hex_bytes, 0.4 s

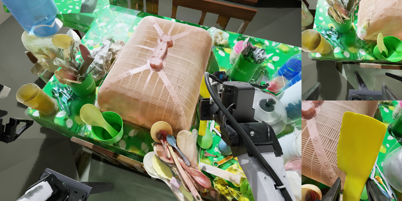R 197 506 256, -3 71 70, 100 -1 5, 37. L -406 454 174, 20 83 52, 94 -1 -34, 92. Camera 768, 0 89 46, 100 0 0

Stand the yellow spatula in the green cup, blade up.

8A75777388F3921726A1F800800800800800800000
